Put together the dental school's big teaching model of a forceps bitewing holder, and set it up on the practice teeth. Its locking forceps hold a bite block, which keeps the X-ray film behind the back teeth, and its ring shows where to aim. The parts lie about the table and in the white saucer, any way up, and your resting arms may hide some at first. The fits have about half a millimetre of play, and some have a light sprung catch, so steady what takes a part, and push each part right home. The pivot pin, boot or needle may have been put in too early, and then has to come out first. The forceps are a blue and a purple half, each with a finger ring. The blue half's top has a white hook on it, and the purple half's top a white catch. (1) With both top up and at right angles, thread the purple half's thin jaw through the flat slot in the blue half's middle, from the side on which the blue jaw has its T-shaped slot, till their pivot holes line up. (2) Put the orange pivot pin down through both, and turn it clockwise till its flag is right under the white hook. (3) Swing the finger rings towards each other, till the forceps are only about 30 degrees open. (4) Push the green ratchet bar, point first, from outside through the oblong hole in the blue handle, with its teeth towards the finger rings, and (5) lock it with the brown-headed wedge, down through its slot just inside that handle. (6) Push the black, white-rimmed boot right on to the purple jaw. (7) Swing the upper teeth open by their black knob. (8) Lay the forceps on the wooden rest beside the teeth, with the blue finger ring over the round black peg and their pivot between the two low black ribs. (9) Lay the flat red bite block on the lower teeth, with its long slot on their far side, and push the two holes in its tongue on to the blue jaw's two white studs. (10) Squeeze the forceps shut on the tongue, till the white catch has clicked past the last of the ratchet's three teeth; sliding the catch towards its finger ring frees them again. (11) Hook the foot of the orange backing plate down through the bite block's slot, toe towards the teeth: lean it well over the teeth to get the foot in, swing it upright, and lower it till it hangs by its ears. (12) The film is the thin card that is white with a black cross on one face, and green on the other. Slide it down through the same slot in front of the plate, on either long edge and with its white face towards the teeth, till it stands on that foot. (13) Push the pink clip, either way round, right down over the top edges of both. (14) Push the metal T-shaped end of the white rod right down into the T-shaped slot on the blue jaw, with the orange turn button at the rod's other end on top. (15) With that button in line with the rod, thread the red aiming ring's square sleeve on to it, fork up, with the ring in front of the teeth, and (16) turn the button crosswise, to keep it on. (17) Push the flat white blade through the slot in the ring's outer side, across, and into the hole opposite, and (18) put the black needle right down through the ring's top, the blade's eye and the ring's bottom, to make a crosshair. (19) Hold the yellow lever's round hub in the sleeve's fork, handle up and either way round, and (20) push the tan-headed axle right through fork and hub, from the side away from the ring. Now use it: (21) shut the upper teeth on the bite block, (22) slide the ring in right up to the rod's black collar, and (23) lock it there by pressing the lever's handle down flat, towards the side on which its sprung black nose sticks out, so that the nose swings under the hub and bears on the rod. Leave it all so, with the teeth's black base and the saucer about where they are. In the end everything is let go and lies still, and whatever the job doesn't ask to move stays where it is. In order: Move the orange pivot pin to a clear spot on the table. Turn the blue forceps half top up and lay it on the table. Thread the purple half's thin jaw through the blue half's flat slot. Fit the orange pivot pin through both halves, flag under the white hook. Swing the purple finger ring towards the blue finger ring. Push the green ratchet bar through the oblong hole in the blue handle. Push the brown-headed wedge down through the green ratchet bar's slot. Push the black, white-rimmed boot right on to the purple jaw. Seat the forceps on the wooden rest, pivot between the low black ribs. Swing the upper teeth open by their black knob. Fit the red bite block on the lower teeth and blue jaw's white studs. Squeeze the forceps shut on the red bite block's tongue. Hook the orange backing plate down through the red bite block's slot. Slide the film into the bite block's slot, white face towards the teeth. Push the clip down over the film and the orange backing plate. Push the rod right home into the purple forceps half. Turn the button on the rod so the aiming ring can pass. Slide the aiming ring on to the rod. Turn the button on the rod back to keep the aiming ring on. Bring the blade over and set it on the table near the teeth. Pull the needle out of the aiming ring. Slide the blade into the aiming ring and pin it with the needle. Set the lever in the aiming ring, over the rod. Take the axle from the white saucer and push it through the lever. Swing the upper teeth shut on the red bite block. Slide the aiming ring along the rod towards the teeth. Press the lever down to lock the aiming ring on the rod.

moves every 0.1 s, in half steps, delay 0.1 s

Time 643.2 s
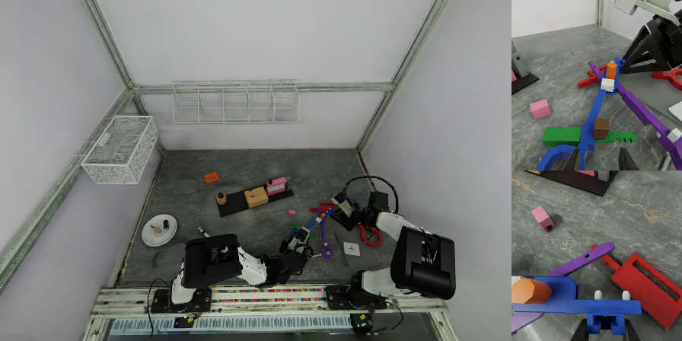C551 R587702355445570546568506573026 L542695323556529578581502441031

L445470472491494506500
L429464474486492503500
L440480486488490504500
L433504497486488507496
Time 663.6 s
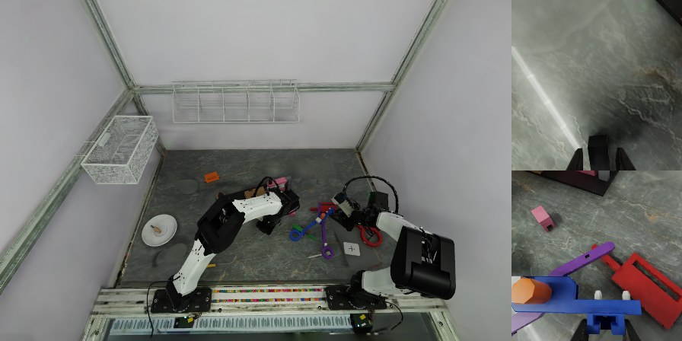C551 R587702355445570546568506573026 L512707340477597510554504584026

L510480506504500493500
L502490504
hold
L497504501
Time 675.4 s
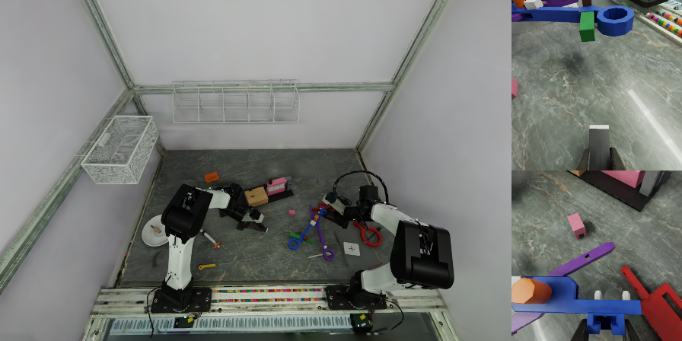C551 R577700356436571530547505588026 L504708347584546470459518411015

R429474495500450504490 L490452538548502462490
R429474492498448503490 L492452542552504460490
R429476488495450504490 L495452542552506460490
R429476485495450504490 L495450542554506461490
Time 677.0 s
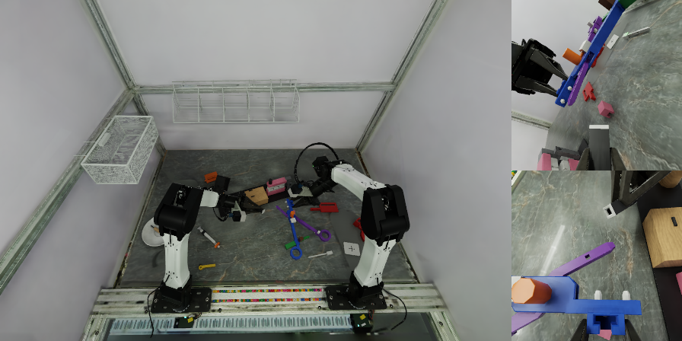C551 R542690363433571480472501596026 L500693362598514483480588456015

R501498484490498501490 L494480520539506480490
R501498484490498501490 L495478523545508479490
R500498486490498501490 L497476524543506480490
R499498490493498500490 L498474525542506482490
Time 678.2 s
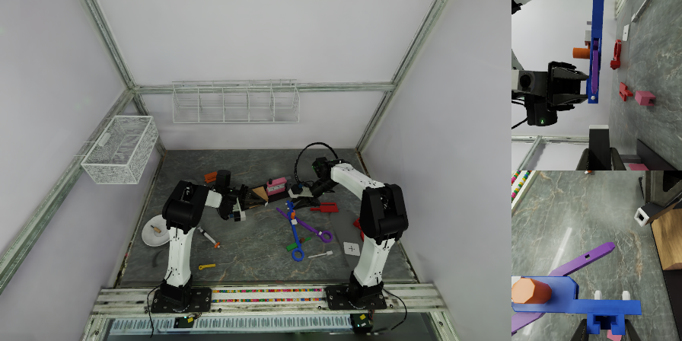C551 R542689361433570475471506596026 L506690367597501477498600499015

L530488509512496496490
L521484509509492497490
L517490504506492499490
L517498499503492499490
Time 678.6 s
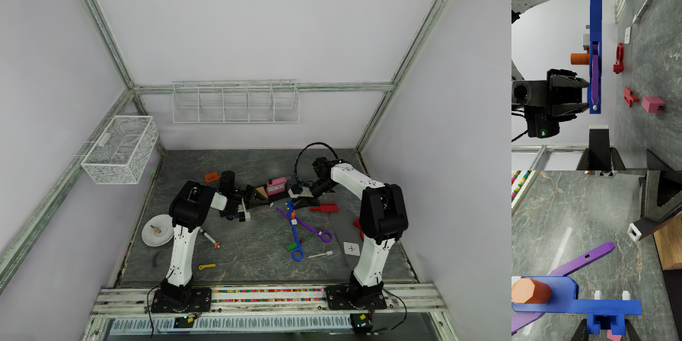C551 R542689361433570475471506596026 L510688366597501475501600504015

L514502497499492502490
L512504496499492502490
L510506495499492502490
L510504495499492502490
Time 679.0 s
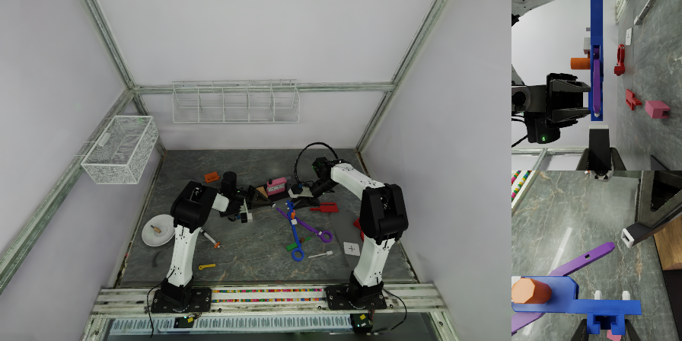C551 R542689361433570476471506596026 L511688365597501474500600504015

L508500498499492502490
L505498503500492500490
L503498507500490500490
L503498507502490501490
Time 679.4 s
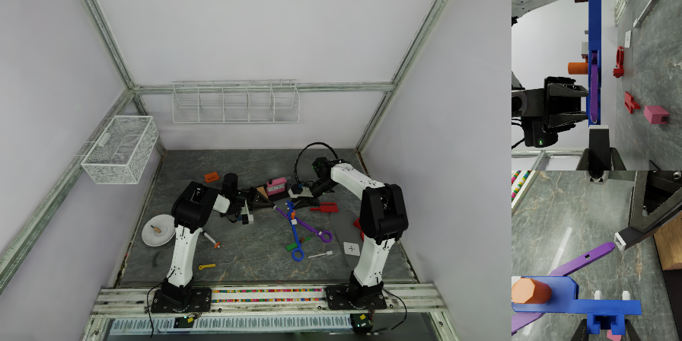C551 R542689361433570476471506596026 L512688364597501474500600504015

L501500506500490500490
L501500506499492502490
L501498506500494500490
L501496506
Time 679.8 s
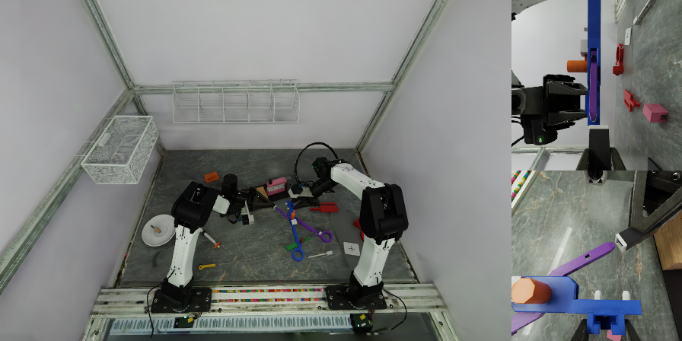C551 R542689361433570476471506596026 L512689364597501477500600503015

L501496503
hold
hold
hold
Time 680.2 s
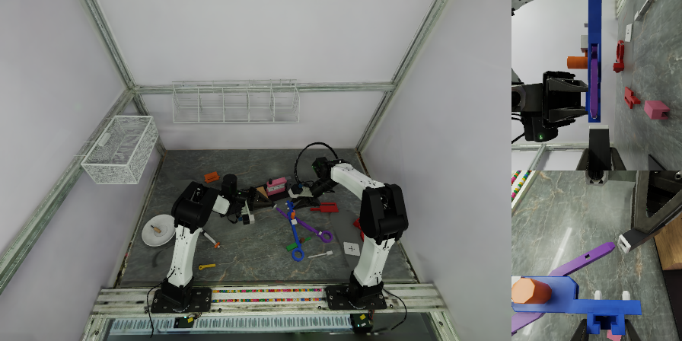C551 R542689361433570476471506596026 L512689364598501478500600504015

hold
L500496496502506501490
L501494491503510499490
L500492493503510499490
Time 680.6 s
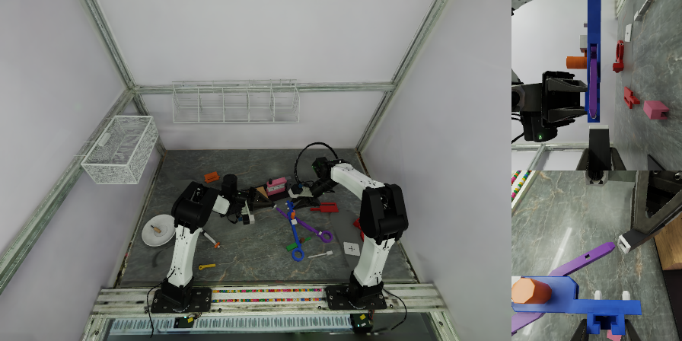C551 R542689361433570476471506596026 L512690364597502478499600502015

L500486496506508499490
L501484498507506497490
L500480500507506497490
L500478500507506497490
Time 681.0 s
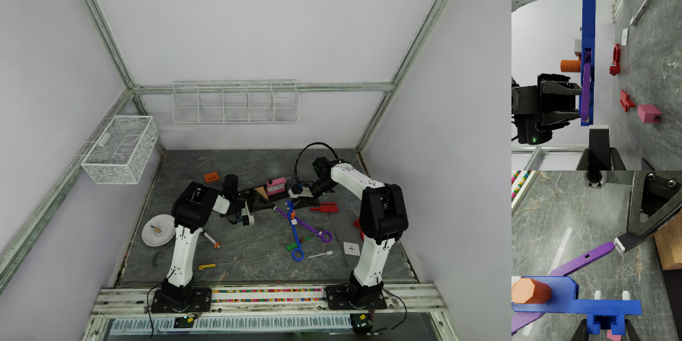C551 R542689361433570476471506596026 L512691364597502476498600502015

L500480500507504497490
L500484500504504498490
L500492500
hold
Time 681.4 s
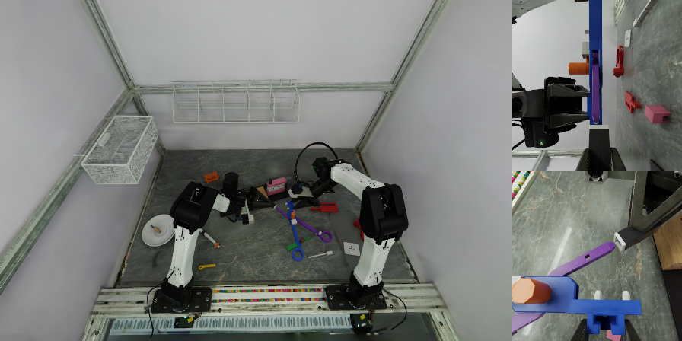C551 R542689361433570476471505596026 L513688364596501474500600505015

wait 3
L503502499
L507500497500498500490
L507500497
L504502498
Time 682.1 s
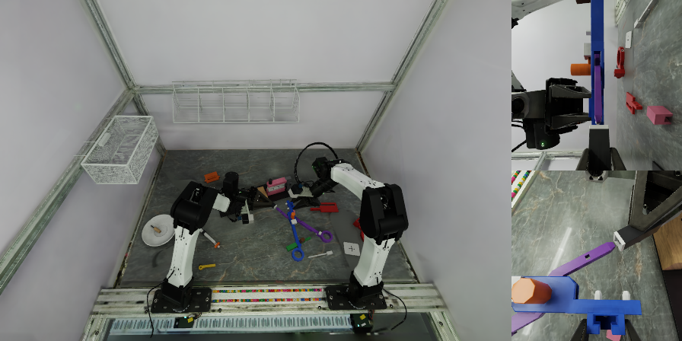C551 R542689361433570476471505596026 L513687363596501473500600505015

hold
L500504500
L500504500
L500506500
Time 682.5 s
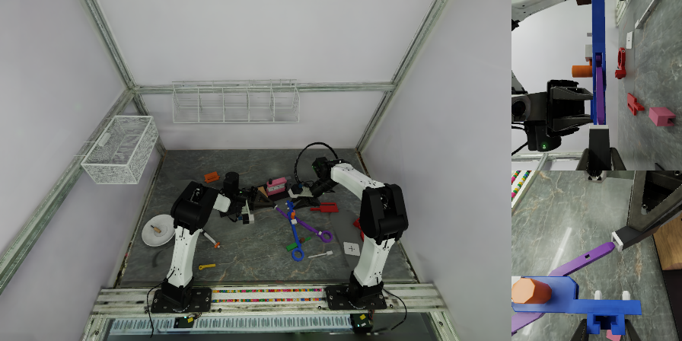C551 R542689361433570476471505596026 L513687363596501473501600506015

L500506500
L500506500
L502504501
hold
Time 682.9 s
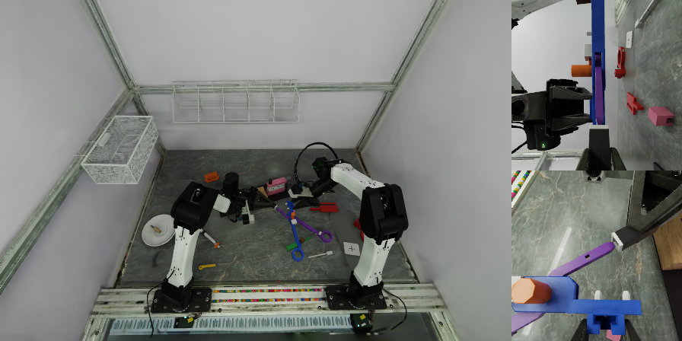C551 R542689361433570476471505596026 L513687363597501474500600505015

hold
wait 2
L503502495
L507502493
L509502489
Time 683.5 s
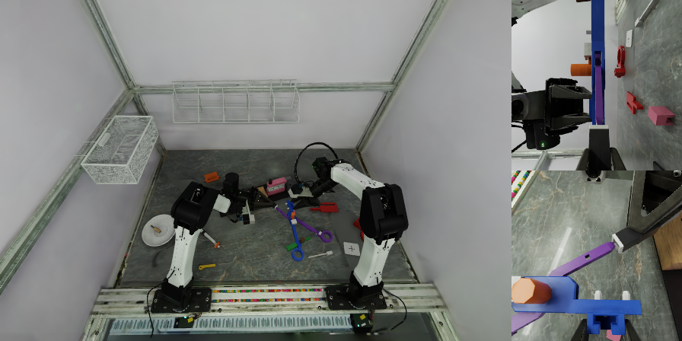C551 R542689361433570476471505596026 L514688363597501474500600505015

L510502488
L507502493
L504500493
L504500493
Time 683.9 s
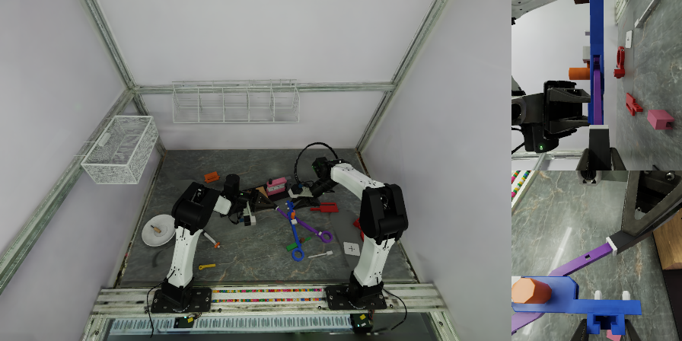C551 R542689361433570476471506596026 L514688362597501475500600505015

L504500493
L504500493
L504500493
L504500493
L503500495
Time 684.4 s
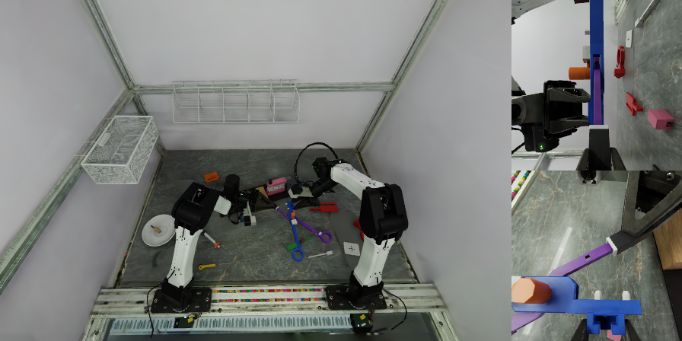C551 R542690361433570475471506596026 L514688362597501475500600505015

L503500495
L502500497
L502500497
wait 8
L504498493500504500490
L508498488501508498490
L511496483501510498490
L512496481501510498490
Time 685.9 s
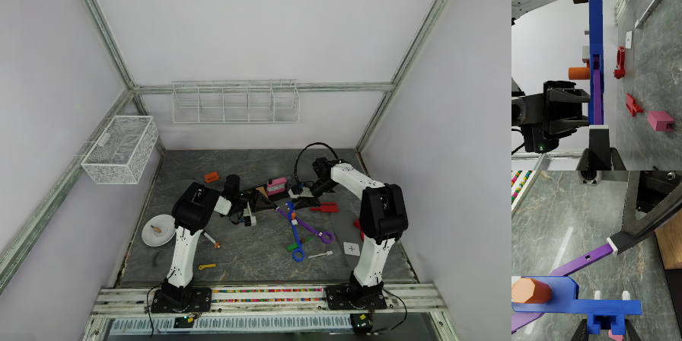C551 R542690360433570475471507595026 L515688361597501475500600505015

L513498480499510497490
R496498502 L513502480498510499490
R495498504 L513502480499510497490
R495500504 L513502480501510498490
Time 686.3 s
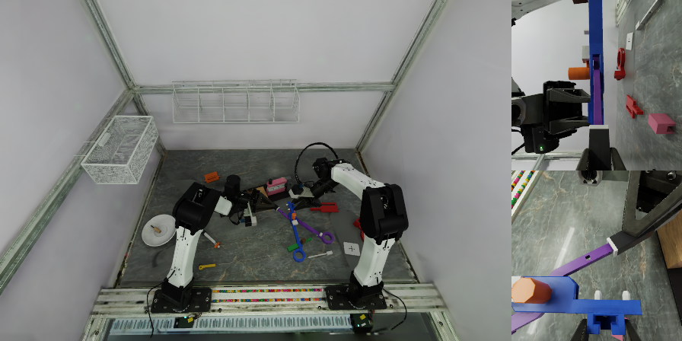C551 R542689360433570474471508595026 L515688361597501474500600503015

R495500504 L513502480501510498490
R495500504 L511502479501510498490
R495500504 L513502480501510498490
R495500504 L513502480501510498490
R495500504 L513502480501510498490
R495500504 L513502480501510498490
R495500504 L512502481503510499490
R495500504 L510502480504510498490
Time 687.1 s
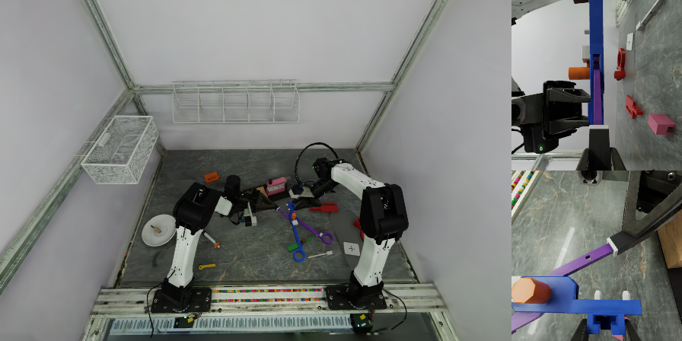C551 R542690360434570474471508595026 L515688361597501474500600503015

R495500504 L510502480503510499490
R494498506 L510502480501510498490
R494498506 L509502482501510498490
R494498506 L509500482501510498490
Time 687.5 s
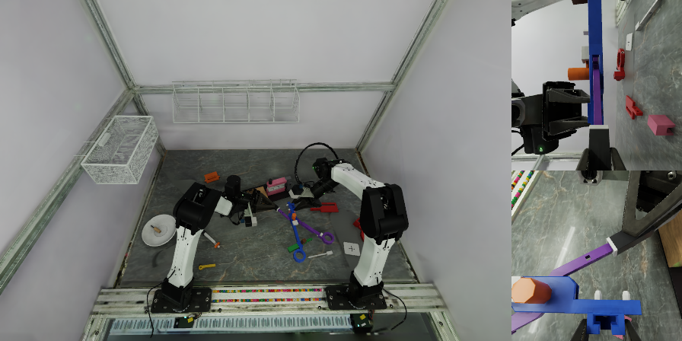C551 R543690359434570474471508595026 L516688361597501474500600503015

R494498506 L509500482501510498490
R494498506 L509500482501510498490
R494498506 L509500482501510498490
R494498506 L509500482501510498490
R494498506 L509500482501510498490
R494498506 L509500482501510498490
R494498506 L509500482501510498490
R494498506 L505500489501510498490
R494498506 L499500494501508498490
R494498506 L494500501501508498490
R494498506 L492500505501506498490
R494498506 L490500508501506498490
R494498506 L487500513
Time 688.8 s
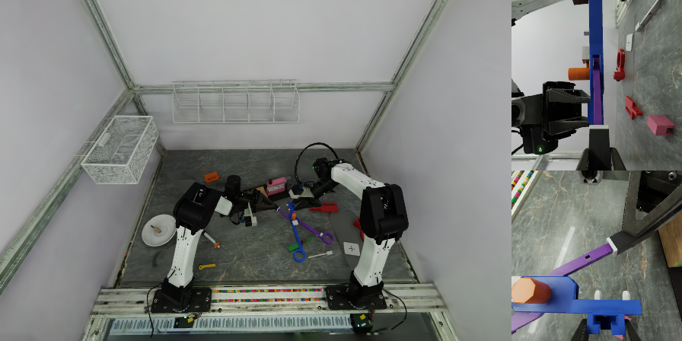C551 R543690360434570474471508595026 L515688361597501474500600503015

R495498504 L483500515
L483502515501504498490
R498500496 L485502512
R502500494 L487504509
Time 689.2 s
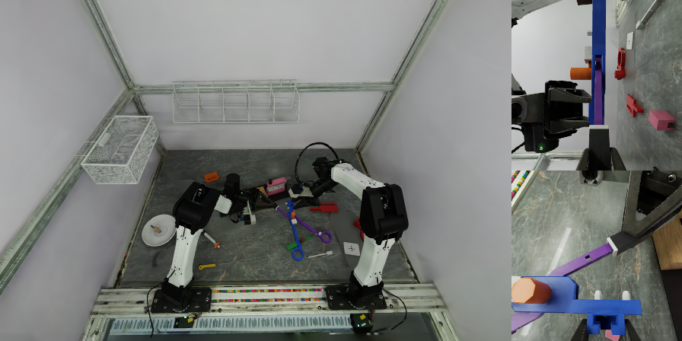C551 R542689361432570476471505596026 L514688363596501473500600504015

R503500492 L489504510
R504500493 L489504510
R504500493 L489504510
R504500493 L490504508
R503500495 L490504508
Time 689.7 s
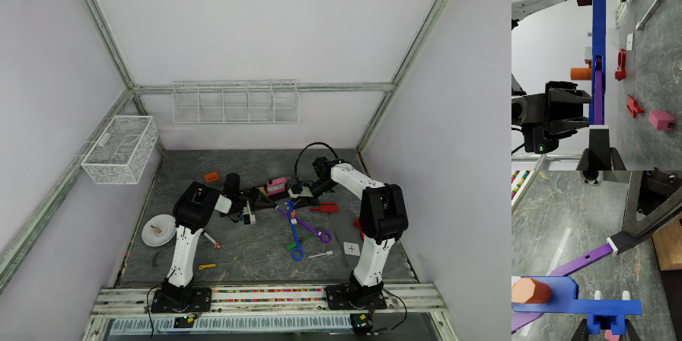C551 R541689361432570476471505596026 L514688363596500472501600504015

R503500495 L490504508
R505500496 L492504509
R505500496 L493504507
R505500496 L495504508
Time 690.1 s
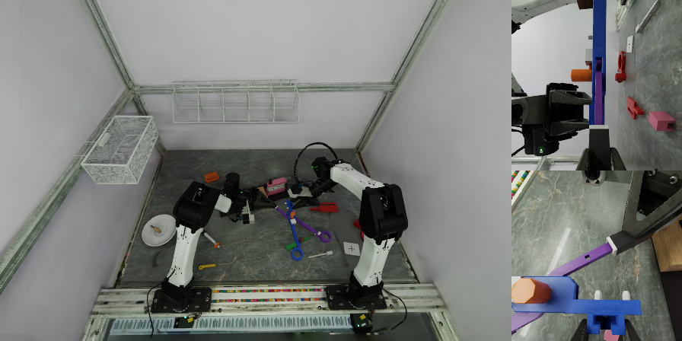C551 R541689361432570476471504596026 L514688363595500470501600504015

R506500494 L496504507
R506500494 L498504506
R506500494 L500504504
R504500493 L500504504
R503500492 L500502504
R503500492 L500502504
R502500494 L500502504
R503500495 L500502504
R503500495 L500502504
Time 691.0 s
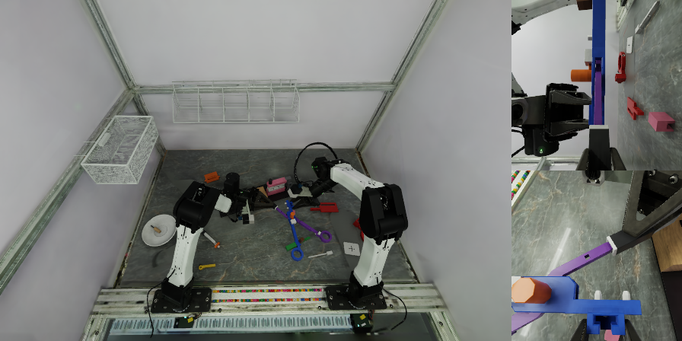C551 R541689361433570476471505596026 L514688363595500470501600504015

R502500497 L500502504
hold
hold
hold
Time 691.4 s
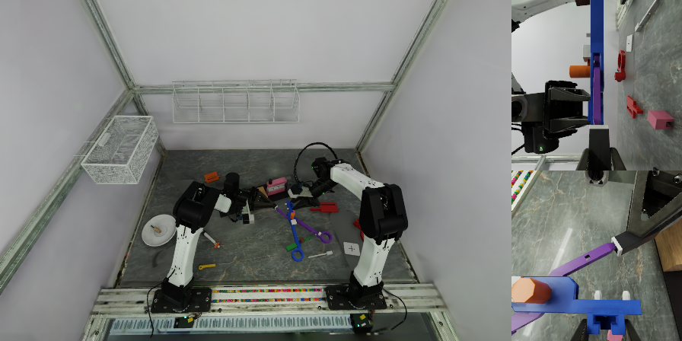C551 R541689360433570475471506595026 L514688363596500471501600504015

hold
hold
L498498499502498501490
L498498496
L498496496
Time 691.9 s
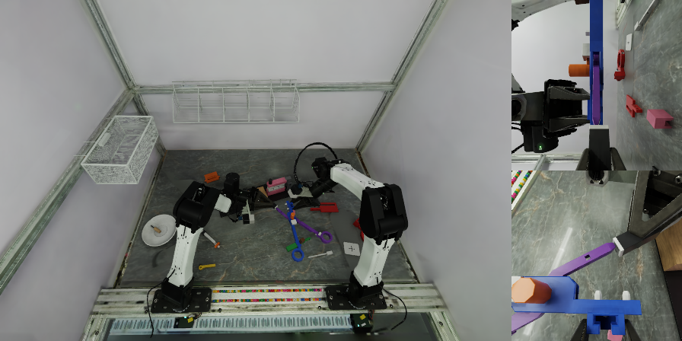C551 R541689360433570475471506595026 L514689364596501472501600504015

L498492496
L503486492
L506484490
L511484486
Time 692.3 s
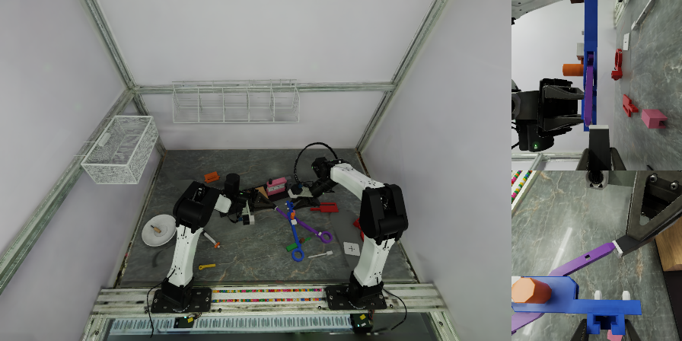C551 R541689360433570475471506595026 L513690363596501473499600502015

L515480484
L511478486
L510478488506502499490
L508476491506502499490
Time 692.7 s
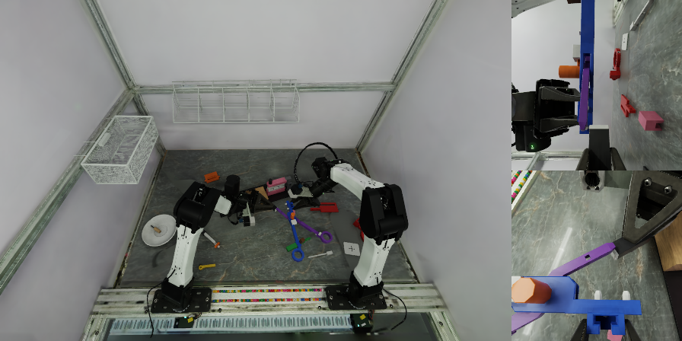C551 R541689360433570475471506595026 L514691362596502474499600502015

L507476493507502497490
L507476493507502497490
L507476493507504497490
L507478493504504498490
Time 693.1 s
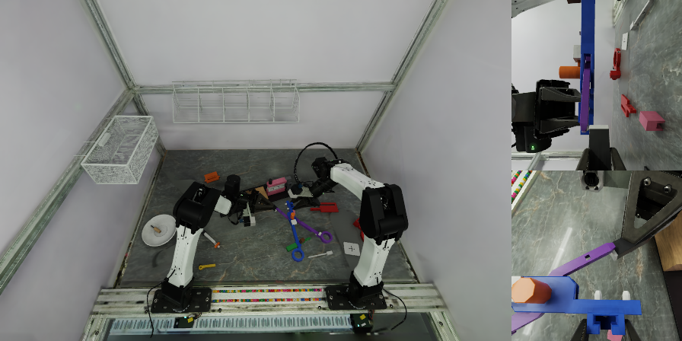C551 R541689360433570475471506595026 L514690362596502474499600503015

L504484493
R499504502 L503486495
R499506502 L503490495
R501508503 L503490495
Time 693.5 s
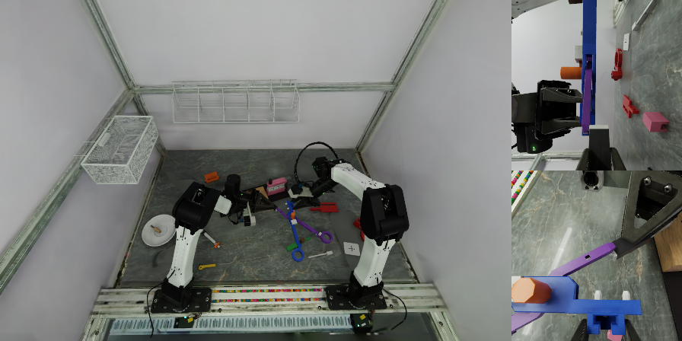C551 R541688360433570475471505595026 L515689362596502474499600503015

R501506503 L503490495
R501508503 L502490497
R501508503 L502492497
R501508503 L502492497
R502508504 L502494497
